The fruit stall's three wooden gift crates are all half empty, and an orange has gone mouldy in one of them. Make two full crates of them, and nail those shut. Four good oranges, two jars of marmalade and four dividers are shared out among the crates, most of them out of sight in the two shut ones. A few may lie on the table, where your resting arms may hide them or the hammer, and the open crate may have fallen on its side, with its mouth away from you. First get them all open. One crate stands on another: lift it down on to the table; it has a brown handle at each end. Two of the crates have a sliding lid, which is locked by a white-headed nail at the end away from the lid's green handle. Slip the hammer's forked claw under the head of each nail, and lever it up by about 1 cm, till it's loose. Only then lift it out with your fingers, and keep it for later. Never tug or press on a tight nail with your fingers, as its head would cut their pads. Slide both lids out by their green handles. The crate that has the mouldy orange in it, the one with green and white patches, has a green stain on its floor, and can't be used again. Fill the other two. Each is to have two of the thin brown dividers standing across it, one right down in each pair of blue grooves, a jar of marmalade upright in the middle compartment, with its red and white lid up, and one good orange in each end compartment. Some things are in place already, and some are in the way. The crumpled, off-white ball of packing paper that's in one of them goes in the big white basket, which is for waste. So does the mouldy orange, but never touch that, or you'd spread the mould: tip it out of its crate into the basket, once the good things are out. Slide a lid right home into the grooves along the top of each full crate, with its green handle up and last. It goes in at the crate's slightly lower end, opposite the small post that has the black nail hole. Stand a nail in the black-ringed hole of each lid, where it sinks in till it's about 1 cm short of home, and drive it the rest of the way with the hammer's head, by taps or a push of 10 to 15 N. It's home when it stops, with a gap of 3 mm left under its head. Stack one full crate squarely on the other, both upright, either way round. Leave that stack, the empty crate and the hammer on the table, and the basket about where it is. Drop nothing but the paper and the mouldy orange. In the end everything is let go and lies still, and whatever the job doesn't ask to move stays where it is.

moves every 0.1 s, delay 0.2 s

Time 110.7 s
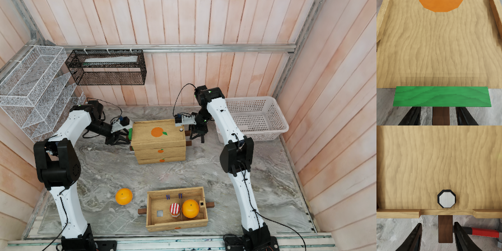C551 R503687389457590493488502599043 L434689384572569507511499401042

R492510506 L506494499
R493516505 L504493499
R494515505 L504493499
R494515505 L504493499
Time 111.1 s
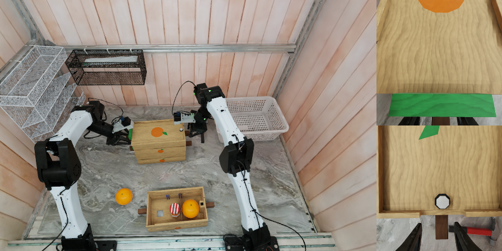C551 R502685390456590496488499599042 L435689384572569507512498401042

R495514505 L504493499
R497510505 L503493499
R499506505 L502493499
R500503504 L500493500
